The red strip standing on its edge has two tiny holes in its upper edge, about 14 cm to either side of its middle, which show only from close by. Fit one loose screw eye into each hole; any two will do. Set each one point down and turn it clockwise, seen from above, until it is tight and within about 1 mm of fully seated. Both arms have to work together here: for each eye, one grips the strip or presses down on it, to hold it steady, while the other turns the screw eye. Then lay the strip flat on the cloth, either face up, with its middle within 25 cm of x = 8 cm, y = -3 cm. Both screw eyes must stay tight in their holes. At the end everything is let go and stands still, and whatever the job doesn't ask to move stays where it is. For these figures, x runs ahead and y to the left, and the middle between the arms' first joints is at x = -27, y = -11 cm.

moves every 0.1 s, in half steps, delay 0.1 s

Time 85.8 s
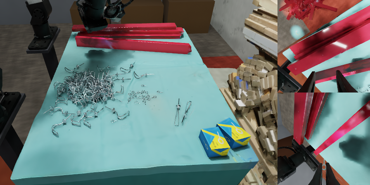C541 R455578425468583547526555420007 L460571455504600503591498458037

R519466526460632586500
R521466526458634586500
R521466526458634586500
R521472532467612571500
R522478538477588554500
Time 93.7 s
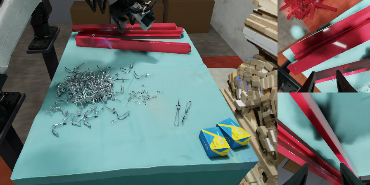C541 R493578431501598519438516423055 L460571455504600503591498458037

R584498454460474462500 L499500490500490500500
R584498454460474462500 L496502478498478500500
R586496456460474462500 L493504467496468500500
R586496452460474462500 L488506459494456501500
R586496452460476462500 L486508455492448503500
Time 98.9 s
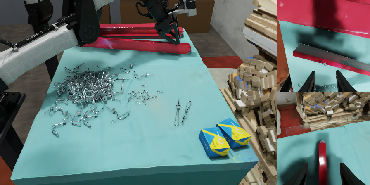C541 R536585422563577485483495402055 L456578433503600497597498524037

R525470508499498484500
R522470502496500482500
R520470494494500480500
R517468490496500478500
R515468491500500478500
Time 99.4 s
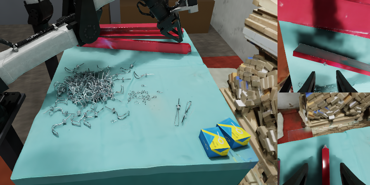C541 R539583422566573485483495402055 L456578433503600497597498524037

R513468491502500478500
R511470493504500478500
R510470495504498480500
R510472497504498480500
R510472497506498479500
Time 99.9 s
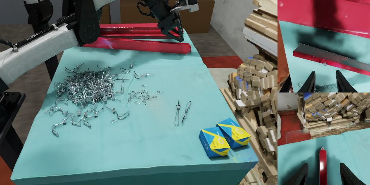C541 R539582421568572482482493402055 L456578433503600497597498524037

R508474499506496481500
R506476501508496483500
R504478502509496485500
R502480502509494487500
R500484502507494487500
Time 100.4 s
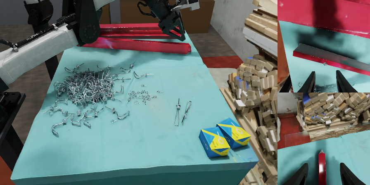C541 R540581421570569481481493402055 L456578433503600497597498524037

R498484500507494489500
R496486500507494489500
R496486500507494489500
R496486498507494489500
R496486498507494489500
R496486498507494489500
R496486498507494489500
R496486498507494489500
R496486498507494489500
R496486498507494489500
R498486498507494489500
R498486498507494489500
R498486498507494489500
R498486498507494489500
R498486498507494489500
R498486498507494489500
R498486498507494489500
R498486498507496489500
R510492503506498499500 L500502498500514500500
R516498504508496501500 L501504494500530500500
R514510505509496507500 L501510494500544500500
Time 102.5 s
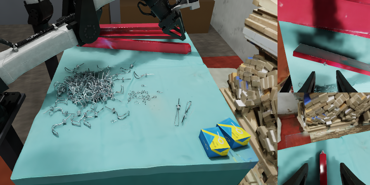C541 R541581422571569483482494402055 L456578433502600497598498521037

R506526501507496513500 L502514496500554500500
R498548496502498522500 L504518498500558500500
R491584487493498529500 L506518497500556498500
R486620477485500536500 L510516497500546498500
R483646471480502540500 L510516497500540498500
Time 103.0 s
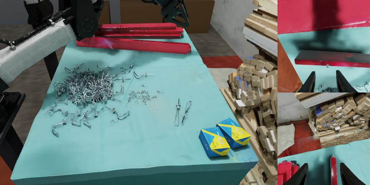C541 R543570427575566495486509401055 L455580433501600496600499492037

R483646469478502540500 L510512495500528498500
R483644467475502538500 L508512497500518500500
R483642467475504536500 L508510497500510500500
R483642467473504537500 L508508497500508500500
R483642465473504537500 L508508497
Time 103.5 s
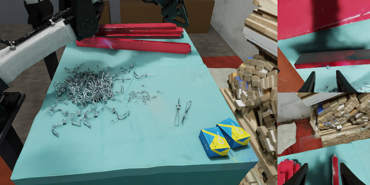C541 R542570427574567497487510401055 L456581433501600496598498482037

R483642465473504537500 L508508497
R481638468475504536500 L508510497500510500500
R479628474477504534500 L506510497500514498500
R476616480479502532500 L502508500500514498500
R472612483479502532500 L502510500500510500500
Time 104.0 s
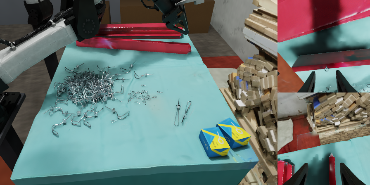C541 R543576425570571495485508401055 L456583433500600496597499476037

R468616483479502532500 L502510500
R470616481477502532500 L504510500
R470618481477502532500 L502510500
R470616479475502532500 L502506500
R472616479475502530500
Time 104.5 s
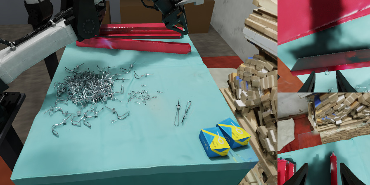C541 R543576426569572497486510402055 L456584433500600496596499473037

R472616477473502531500
R472616477473502531500
R474608476475502529500
R476592480478502524500
R480576482480502522500
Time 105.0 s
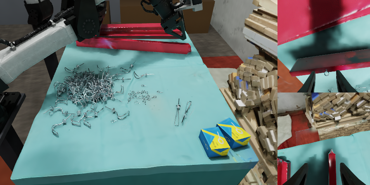C541 R541583425565576494485505401055 L457585432500600496596498473037

R483562486484502518500
R487548489485502513500
R491532493489502511500
R493522495493502509500
R496514496493502507500
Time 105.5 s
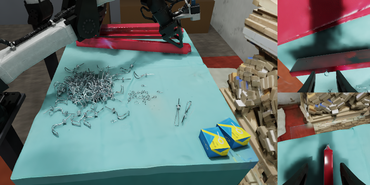C541 R539589423561579490485499401055 L457585432500600496596499473037

R498512498495502507500
R498510498494502505500
R498510498494502505500
R500508500494502505500
R500508500
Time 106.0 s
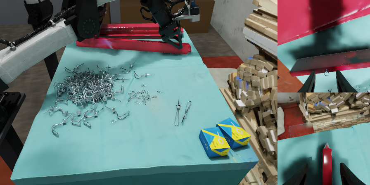C541 R539590423560579490485498401055 L457585432500600496596499473037

R500506500
R500506500
R500504500
hold
hold
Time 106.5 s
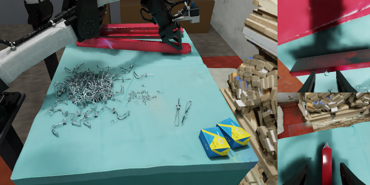C541 R539591423560580489485498401055 L457585432500600496596499473037

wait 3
R500500498500500500500
R502500498
R502500496500500500495
R501502494500500500495
R501502494500500500491
R501502492500500500491
R503498494500500498491
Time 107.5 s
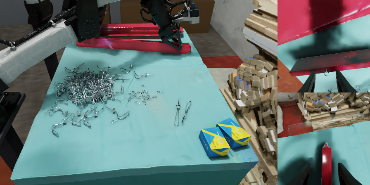C541 R538592423559580488485497401044 L457585432500600496596499473037

R503496494502500498492
R508482499506500495494
R514458505509500489500
R519460506509500491500
R517458506509500491500
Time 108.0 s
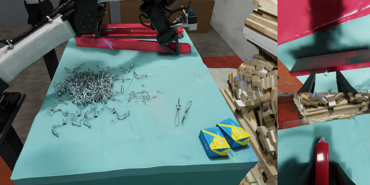C541 R537596421557581486485493401036 L457585432500600496596499473037

R517460506509500491500
R515460509507498491500
R511462509507498491500
R507464509507498493500
R505468508506498495500
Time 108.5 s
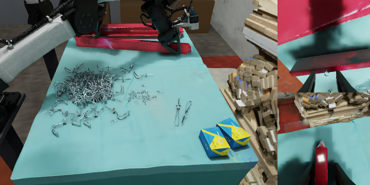C541 R538594421558580488484496401036 L457585432500600496596499473037

R503482506
hold
R498510498
R496514496
R496514496
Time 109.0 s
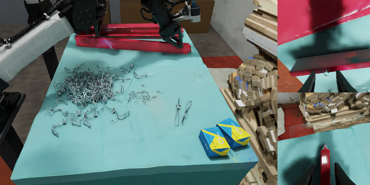C541 R539590422560579490485499401036 L457585432500600496596499473037

R496514496
R496514496
R496514496
R498514496
R498512496
R496512496
R498512496
R498512498
R498512498
R498510498
R500512498
R500512498
R500510498498500500495
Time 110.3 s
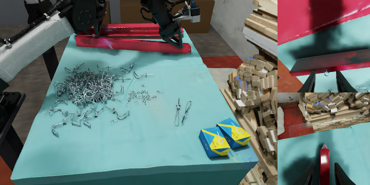C541 R539590422560579490485499401036 L457585432500600496596499473037

R500508500498500500495
R500506500498500500491
R500506500498500500491
R500498500500500498491
R502488502502500498491
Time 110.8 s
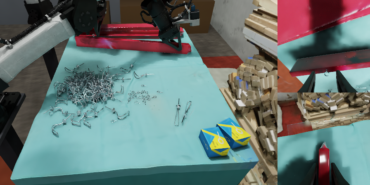C541 R538593422559580488485497401022 L457585432500600496596499473037

R502486502502500498491
R504480504504500496491
R504480504504500496493
R504482504504500496495
R502482502502500496495
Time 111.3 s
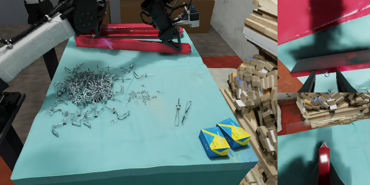C541 R538594421558580488485496401015 L457585432500600496596499473037

R504482504502500496506
R504484502
R502482504
R502484502
R502484502
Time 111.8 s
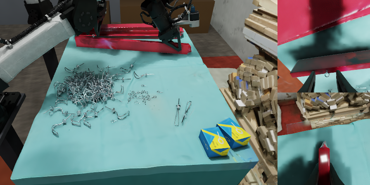C541 R538594421558580488485496401015 L457585432500600496596499473037

R504484502
R504484504
R502486502
R502486502
R502488502
R502490502
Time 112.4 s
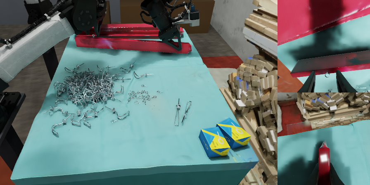C541 R539592421559580488485497401015 L457585432500600496596499473037

R500496502
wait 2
R500502502
R500508502502502502500
R500512500
R500518500
R496526498
R496526498
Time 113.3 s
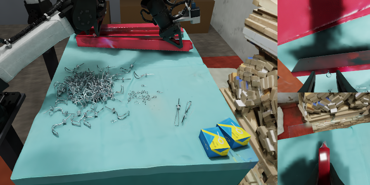C541 R539591422560579489485498401015 L457585432500600496596499473037

R496526498
R496526498
R496526498
R496526498
R496526498
R496522498
R498516500
R498512500
R498510500
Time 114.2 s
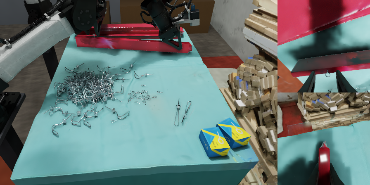C541 R539593422559580489485497401015 L457585432500600496596499473037

R498510500
R498510500
R500506500
R500506500
R500506500
R500506500
R500506500
R500504500
R500504500
R500504500
R500504500
R500504500
R500504500
R500504500
R500504500
R500504498
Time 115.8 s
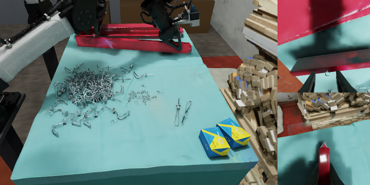C541 R539593422559580489485498401015 L457585432500600496596499473037

R500504498
R500504496
R500504498
R500504498
R500502496
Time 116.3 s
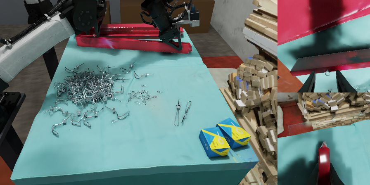C541 R539594422559580489485498401015 L457585432500600496596499473037

R498502496
R498500496
hold
L504500502500500500491
L506502503500500500491
L506502503500500500487
L506500501500502498492
